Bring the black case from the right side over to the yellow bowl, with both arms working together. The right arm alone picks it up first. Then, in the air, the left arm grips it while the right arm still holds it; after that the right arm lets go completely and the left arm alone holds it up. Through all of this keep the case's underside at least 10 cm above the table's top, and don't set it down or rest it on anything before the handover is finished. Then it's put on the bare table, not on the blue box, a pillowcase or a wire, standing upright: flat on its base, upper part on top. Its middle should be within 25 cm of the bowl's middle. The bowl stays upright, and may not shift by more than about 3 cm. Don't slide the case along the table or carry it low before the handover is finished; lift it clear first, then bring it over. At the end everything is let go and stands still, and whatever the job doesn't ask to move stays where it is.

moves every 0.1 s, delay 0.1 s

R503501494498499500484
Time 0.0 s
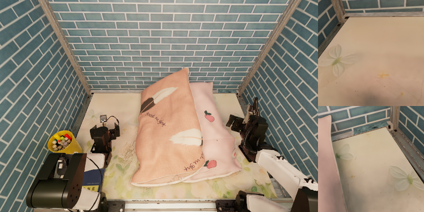C550 R607656361527538588594507468096 L426672359470534589595516525096

R507503488496498500484
R513505476491496501492
R517506466488494501500
R514507465487493501500
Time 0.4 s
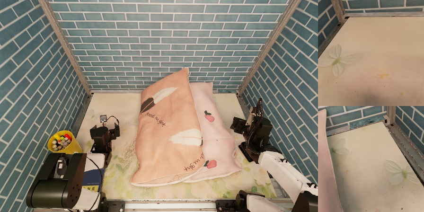C550 R611657357527542586594507467081 L426672359470534589595516525096

R511511463485491501500
R509514463484489502500
R510511462484488502500
R503503475489489501500
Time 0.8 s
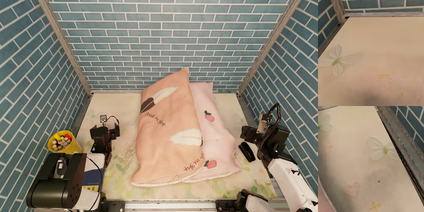C550 R618662345524555580595505468081 L426672359470534589595516525096

R499499479491488501500
R499499481492489500500
R504498479493491500500
R504496482494492500500
